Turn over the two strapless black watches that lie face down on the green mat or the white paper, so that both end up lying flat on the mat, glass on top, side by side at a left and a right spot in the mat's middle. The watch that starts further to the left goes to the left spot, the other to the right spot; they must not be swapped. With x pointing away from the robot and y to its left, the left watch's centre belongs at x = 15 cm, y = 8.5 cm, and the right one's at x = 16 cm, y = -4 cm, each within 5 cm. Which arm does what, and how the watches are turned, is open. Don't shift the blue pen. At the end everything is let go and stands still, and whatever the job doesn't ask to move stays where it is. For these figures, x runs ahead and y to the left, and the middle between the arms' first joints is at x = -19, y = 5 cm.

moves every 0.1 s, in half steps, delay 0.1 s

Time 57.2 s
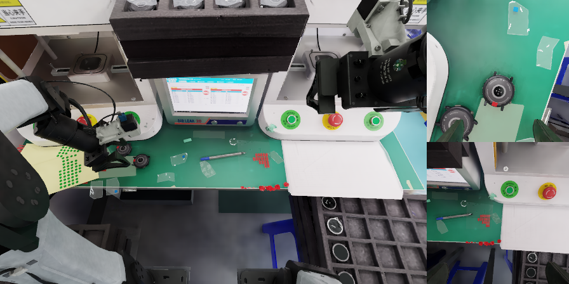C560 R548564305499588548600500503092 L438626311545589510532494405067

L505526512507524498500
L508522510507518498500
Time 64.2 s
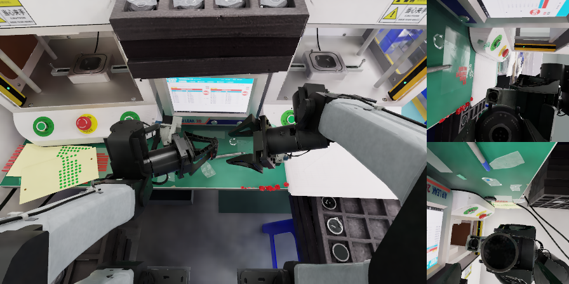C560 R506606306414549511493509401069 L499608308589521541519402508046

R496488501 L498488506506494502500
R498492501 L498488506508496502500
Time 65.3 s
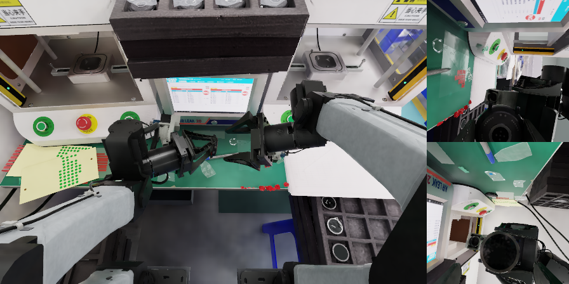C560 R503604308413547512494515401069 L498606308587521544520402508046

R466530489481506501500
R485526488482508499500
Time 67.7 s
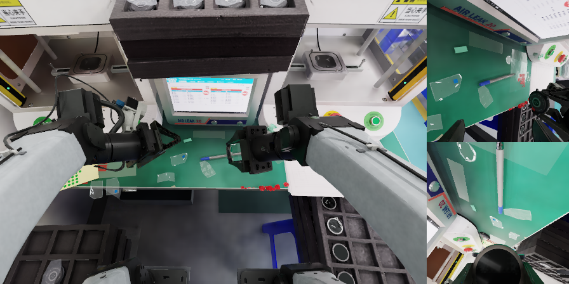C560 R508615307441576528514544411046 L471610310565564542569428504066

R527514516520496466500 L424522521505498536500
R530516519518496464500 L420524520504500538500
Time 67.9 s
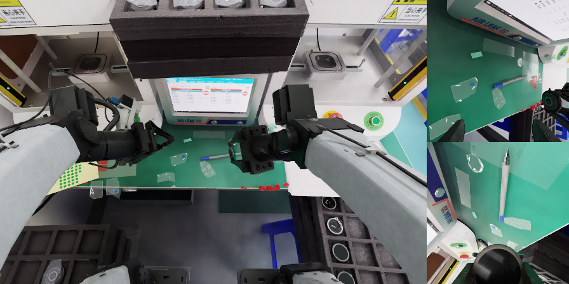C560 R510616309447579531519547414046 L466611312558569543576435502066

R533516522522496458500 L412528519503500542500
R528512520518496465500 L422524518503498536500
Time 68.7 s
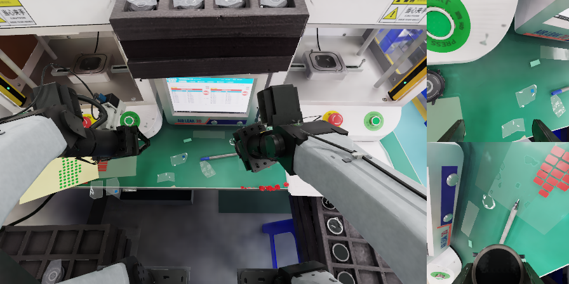C560 R516620314474586544537551422046 L446619315531584544594466498066

R533522524508500457500 L418536513500496537500
R536522527505500452500 L413544514501496542500
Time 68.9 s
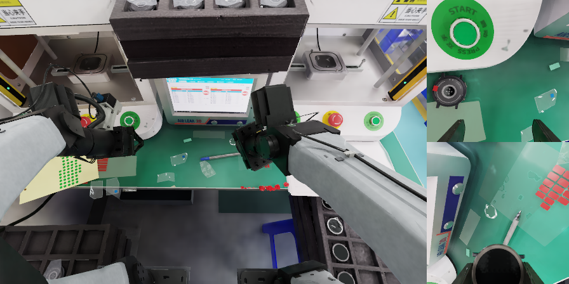C560 R517620316482587547542550424046 L441621317523586546597475497066

R532520521503500459500 L429544503497496534500
R533512530506498456500 L447554488491496526500
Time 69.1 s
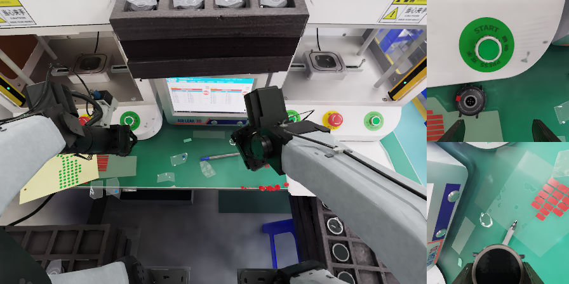C560 R519623316491588546547545424046 L435622320514586549599486496066

R533506540507498450500 L459560485491494525500
R533510546505496443500 L469562492491494516500
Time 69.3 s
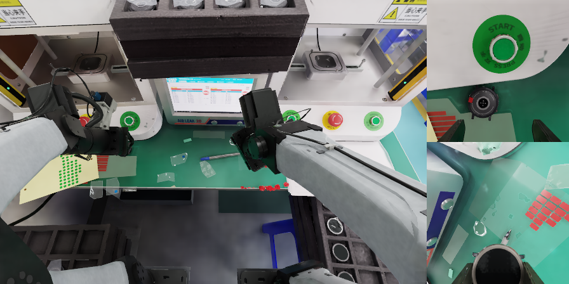C560 R521625317499589546552540424046 L432624320508586550600493496066

R535504553506496439500 L479560492489494509500
R534498557506494439500 L487552494491496504500
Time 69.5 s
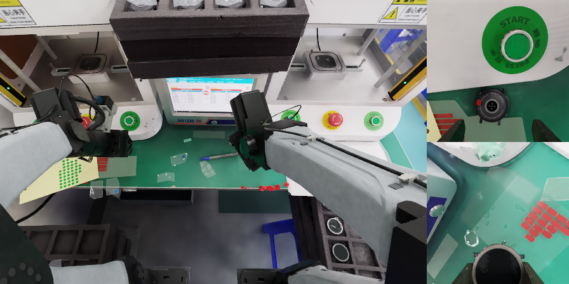C560 R523628319509589545558532425046 L430627321503587549600498497066

R532498557504492439500 L491544495491496502500
R531502554500490440500 L494536492492496500500
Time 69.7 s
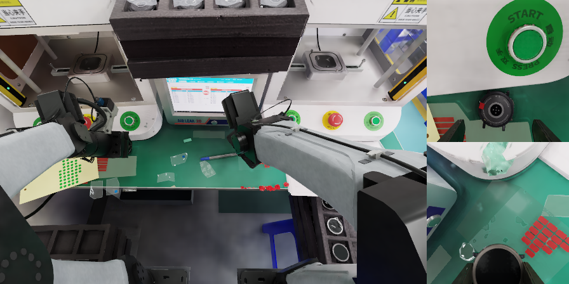C560 R524630321521587545563523426046 L429630321502587549600499497066

R527506551497488441500 L494528490494496500500
R522508548499490452500 L496522493496496501500
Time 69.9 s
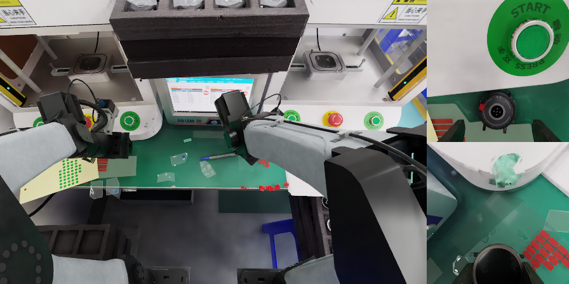C560 R526632324531584544568513428046 L429631321502588548600499497066

R518506540499492465500 L496522491494496498500
R513498535502496476500 L499522489494496498500
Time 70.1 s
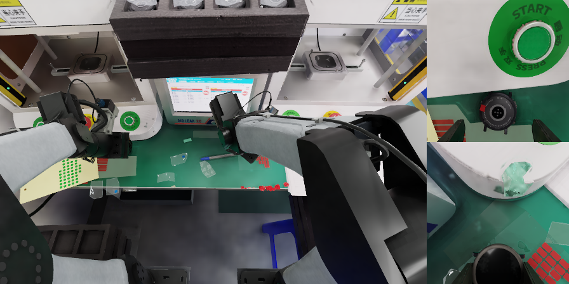C560 R528634326538582543571504430046 L429631321502588548600500497066

R509498529504496485500 L499522489494496498500
R505500526505498489500 L498520491494496498500
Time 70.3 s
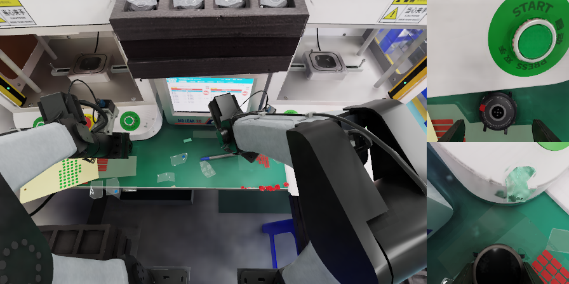C560 R528635327541580543572500430046 L429632321502588548600499497066

R502504521505498491500 L497512495
R504508516503500490500 L497506497
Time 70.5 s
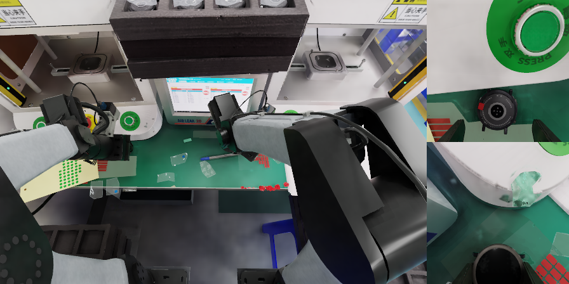C560 R528635328541580544572501431046 L429633320502589546600499498066

R505512514500500492500
R506512510500500492500
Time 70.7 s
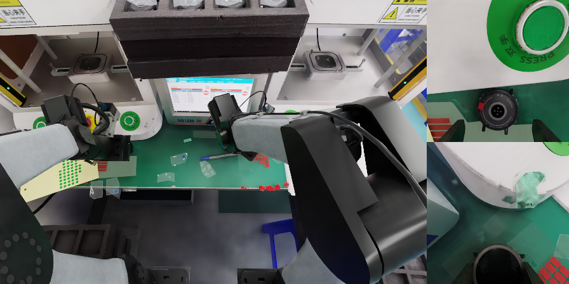C560 R528636329542579545572501431046 L429633320502589546600499498066

R505510512500500492500
R506506510500500492500
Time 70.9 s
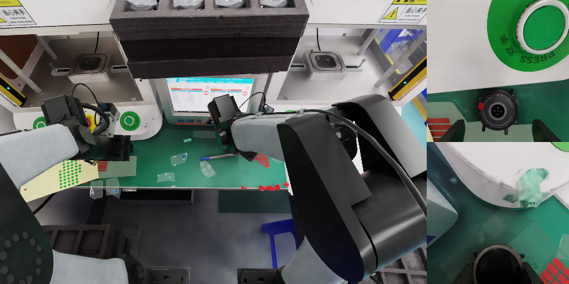C560 R528637329542579545572501431046 L429634320502589546600499498066

R506506508500500492500
R506502508500500492500
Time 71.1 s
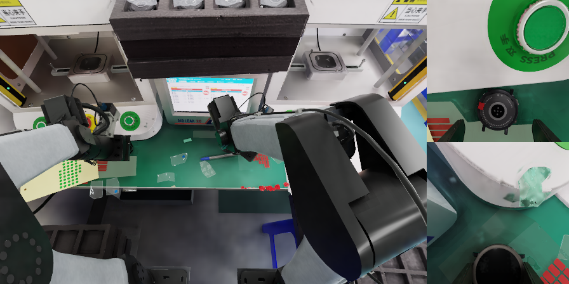C560 R528637329542579544572501431046 L429634320502589546600499498066

R506502508500500492500
R506502508500500492500
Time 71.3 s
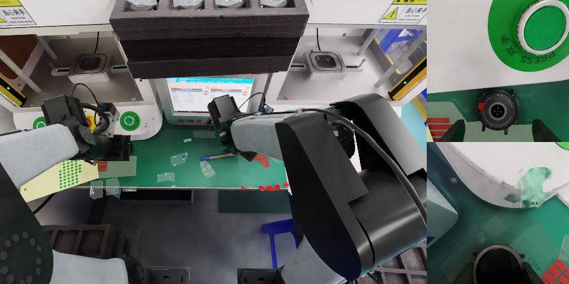C560 R528637329542579545572501431046 L429634320502589546600499499066

R506502508500500492500
R504500507
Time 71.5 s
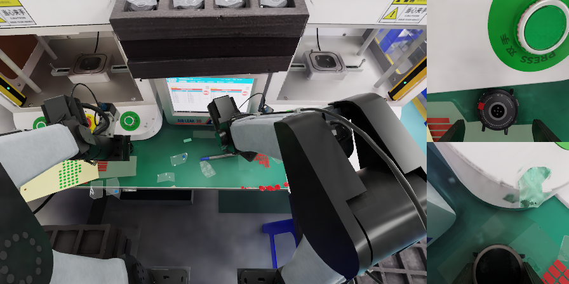C560 R529638329543579544572500431046 L429634320502589546600499499066

R502498507
R502498509
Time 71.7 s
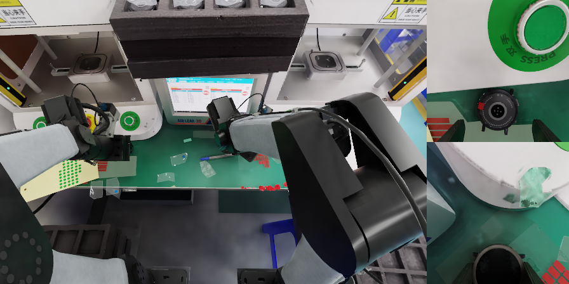C560 R529638329544578544572498431046 L429634320502589546600499499066

R500498506
R501498504
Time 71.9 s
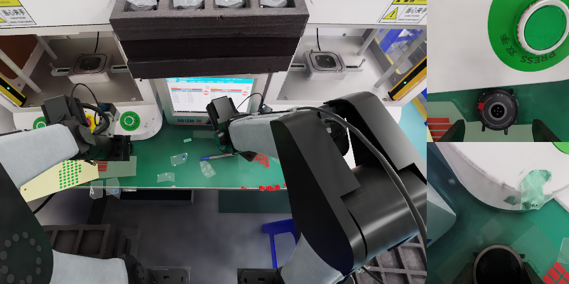C560 R529638329545577545572498431046 L429634320502589546600499499066

R499500504
R499500502
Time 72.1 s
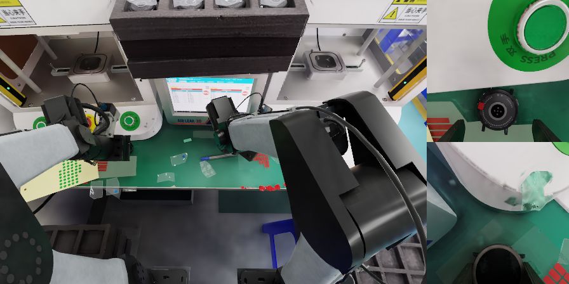C560 R529638329545577545572497431046 L429634320502589546600499499066

R499498502501500502525 L499514510
R499498502501500502525 L497528518
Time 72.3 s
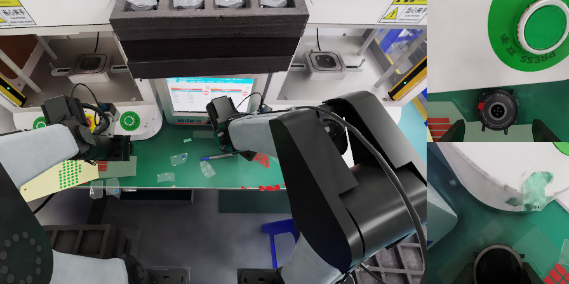C560 R529638330545577545572498431051 L428634320502589546600499499066

R498486499503498503513 L498530516
R498474499505498504500 L501524511
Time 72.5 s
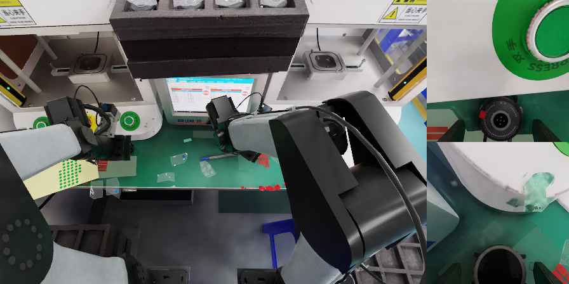C560 R529638330545577545572498431070 L428637321502589546600499499066

R497470497508500510500 L501510511
R497466497510502515500 L502506507
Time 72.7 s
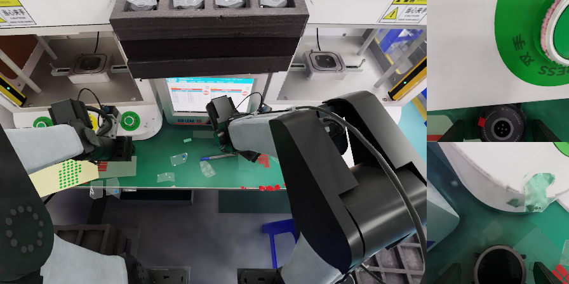C560 R529637330545577546573498431070 L428639322502589546600499499066

R494462490510506530500 L503502505
R497462482512510541500 L504502501
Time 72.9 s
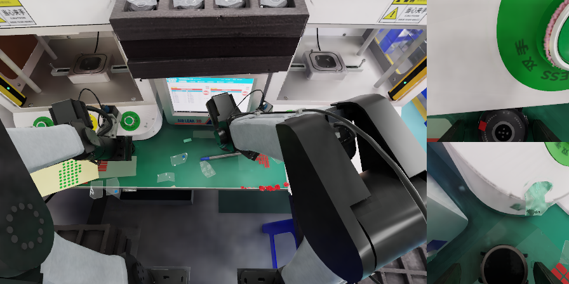C560 R528634331542577548573503432070 L427639323501589546600499499066

R497466472509512550500 L504502501500502500494
R493472465507510556500 L504500501500502500494
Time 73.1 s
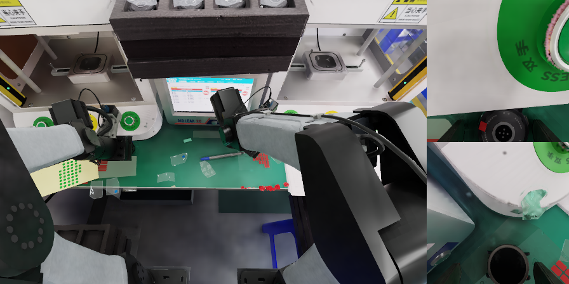C560 R528630331536578550570512430070 L427639323501589546600499499065

R488478459503506559500 L504500501500502500488
R483482456498504560500 L504500501500502500488
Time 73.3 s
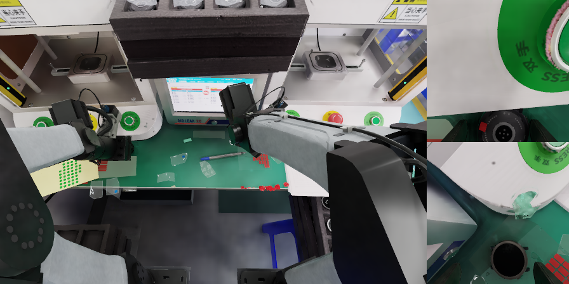C560 R528627330527581552566524429070 L427639323501589546600499499059

R477482454496502561500 L504498501500502500488
R474486451491502562500 L504498501500502500488
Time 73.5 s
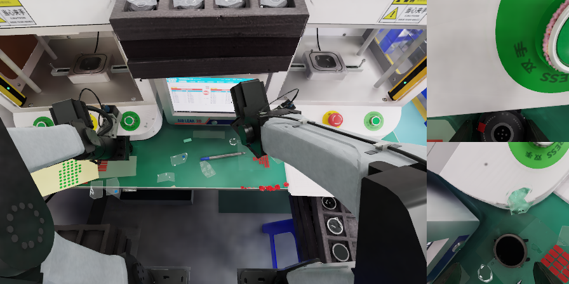C560 R528624329517583553561533428070 L428639323501589546600499499049

R471486448489500563500 L501486496503502503488
R468486450487498563500 L502472494507500504488
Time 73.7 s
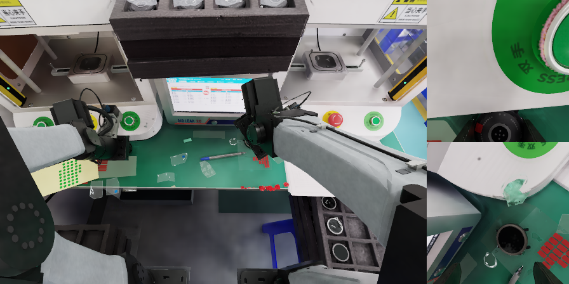C560 R527622326506585552555541427070 L428639323502589546600499499046

R467486447485498562500 L506458487507500498494
R465484447483496564500 L506444485507500491494
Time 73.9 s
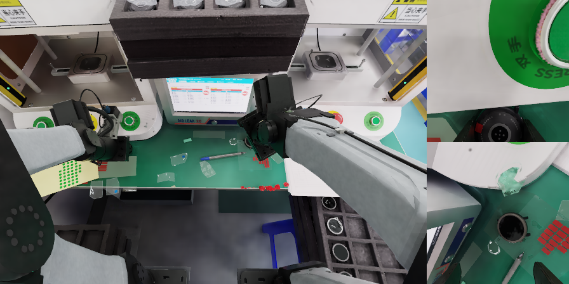C560 R526620324495586550548546425070 L428639322502589546600499499045

R462482448483496562500 L523428484508500479494
R461480454484496560500 L539414486511502468504
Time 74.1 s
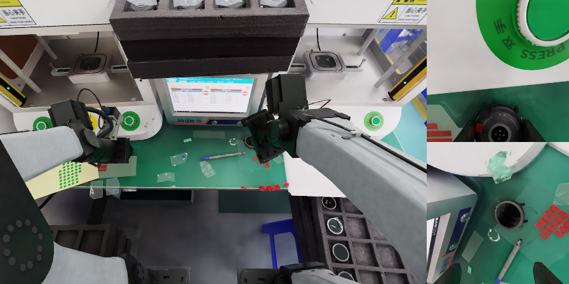C560 R525620321484587546541549423070 L431637319505590543600496498045

R464480463487496546500 L531416500514500471500
R464476465487496546500 L537414510517498467500
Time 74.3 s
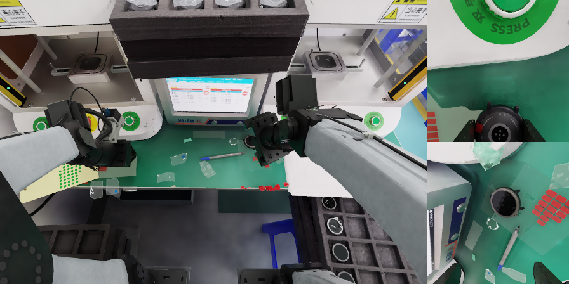C560 R524619318473587542535550421070 L435634315513591541599487498045

R466468466485498548500 L549416511516496463500
R472466474488498542500 L545424510515496467500
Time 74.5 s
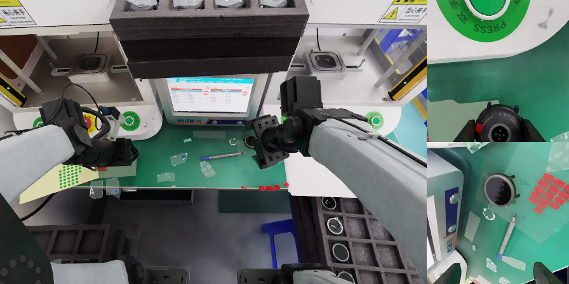C560 R522619316465586538531548418070 L439631313520589540598479498045

R470460479490498543500 L553424512516496465500
R469458477488500544500 L566424510514498462500
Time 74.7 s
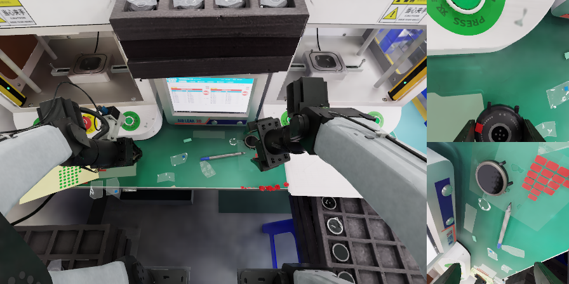C560 R521618314458584534526547416070 L443628312527587541596470500045

R472466480489500541500 L557430511515498467500
R470466479486500542500 L568432508514498462500
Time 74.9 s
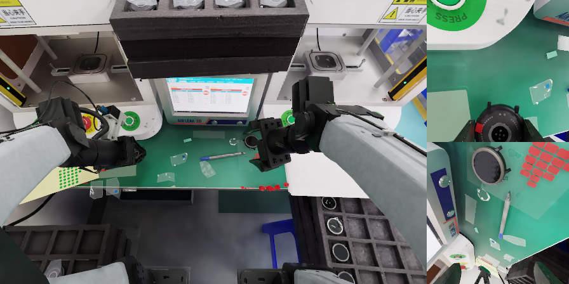C560 R520616312451581532522546414070 L447625311534584542593463501045

R469466477482500545500 L579438501510498457500
R472468480483502539500 L573448497506500462500
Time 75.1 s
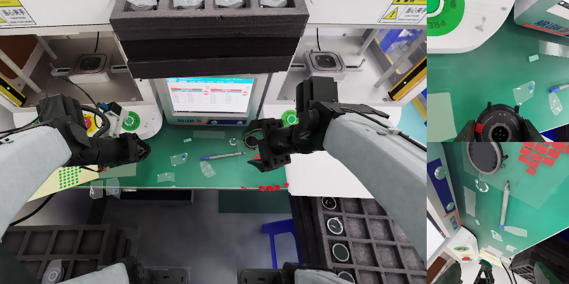C560 R518614310445579528518544412070 L451621312540581544590456500046

R472466482483502541500 L579454491503500457500
R470462479480504542500 L585456486502500455500
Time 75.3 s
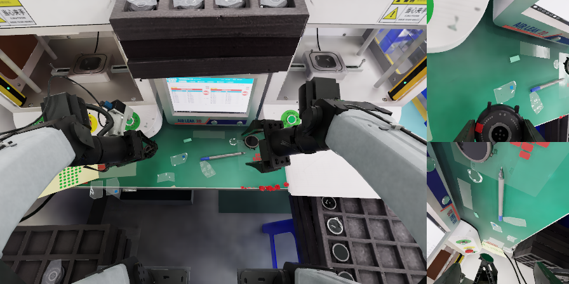C560 R517613309439575525514541410070 L457619312547577544585448500046

R474466482481504538500 L576458488503498459500
R473464484481506540500 L578452494505498458500
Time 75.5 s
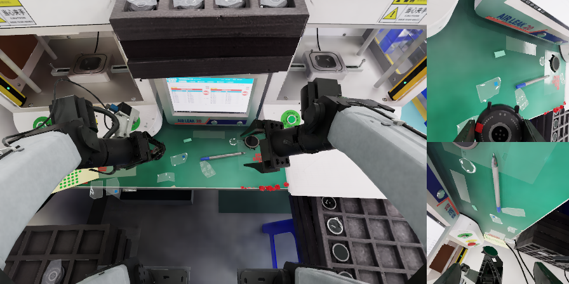C560 R516611307434572521510536407070 L463618310554573543580440501046

R471460486478506542500 L583452494504498454500
R474464489479506538500 L575458491501500459500
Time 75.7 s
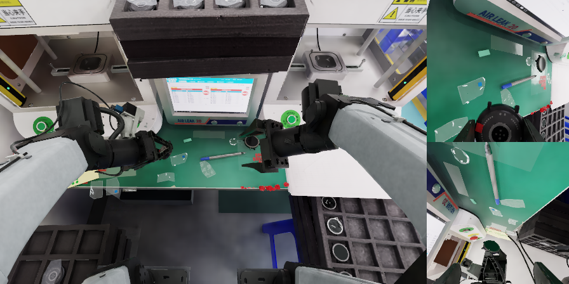C560 R514610306429568518506532405070 L469616310559567544575434501046

R473460493479508538500 L578458486498500456500
R472456496477510539500 L582456489498498454500
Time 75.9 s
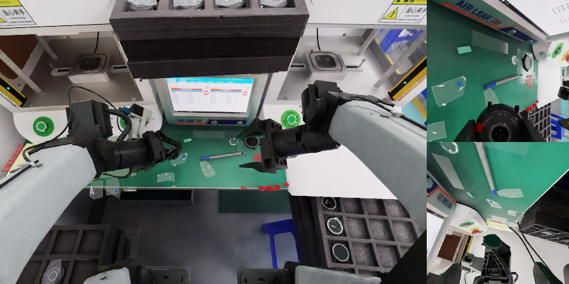C560 R513609305424564515503526404070 L475615310565561544568427501046

R474458497478508535500 L574460487497498458500
R479464501481508532500 L566462485491498456500
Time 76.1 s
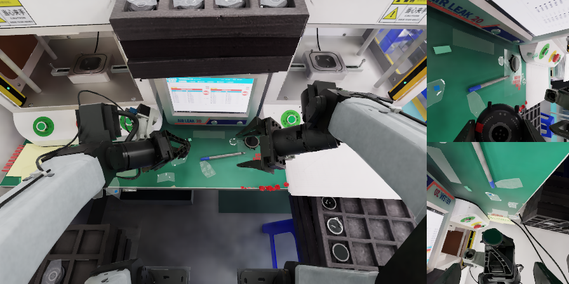C560 R511607305421559513500521402070 L481613310570555545562421499046

R482468503486508529500 L559466487491500458500
R484470504487508525500 L556468486490500460500
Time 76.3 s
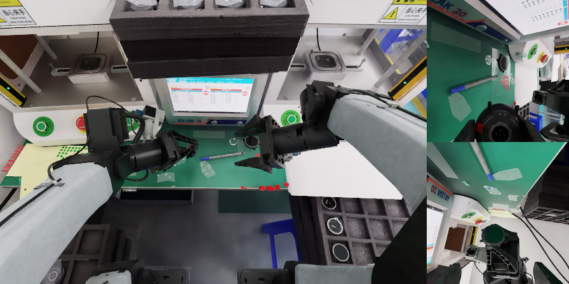C560 R510605305418556511498517401070 L486612310575548546554416499046

R487472503488506522500 L544472485491502466500
R485480502491506518500 L537474485490502468500
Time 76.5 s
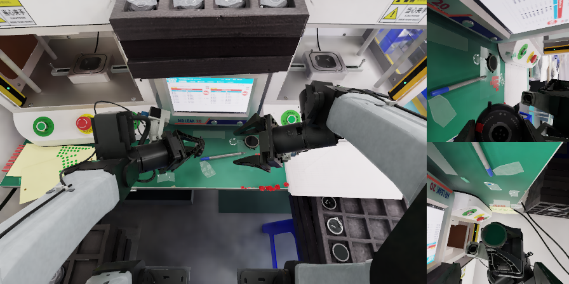C560 R509605305416553511496514401070 L490611309578542546547412500046

R484486500494504515500 L532474490494502469500
R480488497494504513500 L528478489493502471500
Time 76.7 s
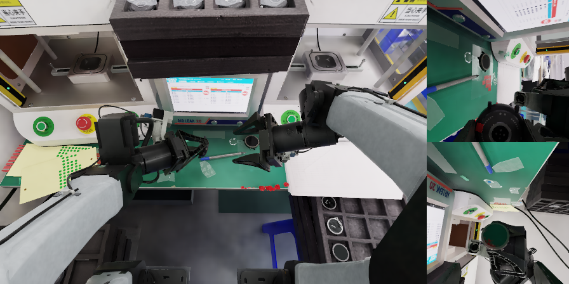C560 R509604306415552511495512401070 L492609309581537546541409500046

R481492495494502513500 L526486488488504474500
R478494490494502513500 L524492488488504476500
